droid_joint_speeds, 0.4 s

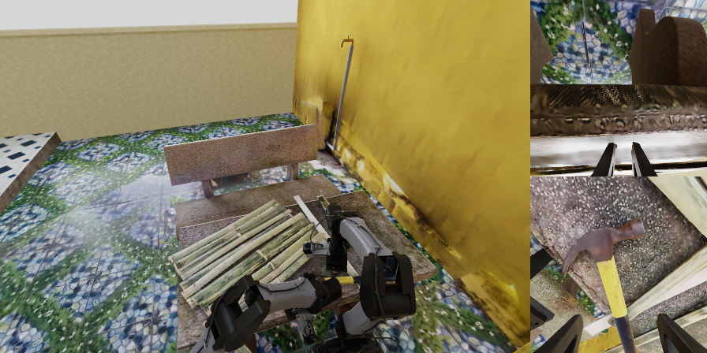R joints -13 77 60 -69 4 -74, 220 -316 113, 4 -7 -100, 87 -48 7, 70. L joints -77 129 98 -60 -28 96, 174 -136 21, 47 12 -87, -12 99 7, 18. Camera -226 77 901, 78 -23 -59, -29 -96 0

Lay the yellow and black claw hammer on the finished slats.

[0.00, 0.05, -0.14, 0.11, 0.03, -0.18, 0.31, -0.01, 0.00, 0.00, -0.01, 0.00, -0.01, 0.80]
